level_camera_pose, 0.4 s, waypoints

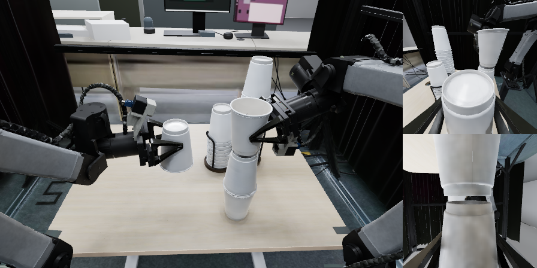R 111 287 454, -92 37 -14, 14 -2 -99, 74. L -58 335 482, 96 2 26, 26 -2 -96, 69. Camera 571, 1 56 83, 100 -2 0
R528572364408537486514498401074 L485584370596502526526498404069

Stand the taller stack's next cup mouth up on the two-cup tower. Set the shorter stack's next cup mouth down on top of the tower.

R528573364408537486514499401073 L485584370596502526526498404068
